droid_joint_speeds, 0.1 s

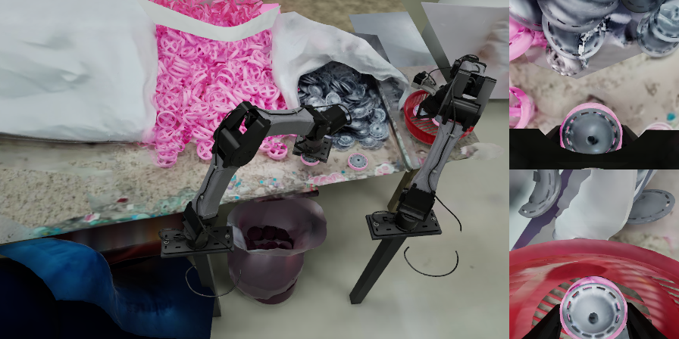R joints -33 126 101 -58 -20 -70, 413 -503 44, 29 24 -93, 62 -79 -1, 64. L joints -62 117 89 -47 -11 -36, 248 -65 49, 30 -11 -95, -40 -92 -2, 64. Camera -520 193 1064, 58 -6 -81, -9 -100 0

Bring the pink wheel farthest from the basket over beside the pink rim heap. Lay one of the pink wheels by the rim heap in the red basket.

[0.00, 0.01, 0.01, -0.01, 0.00, 0.00, 0.42, 0.00, 0.00, 0.00, 0.00, 0.00, 0.00, 0.42]
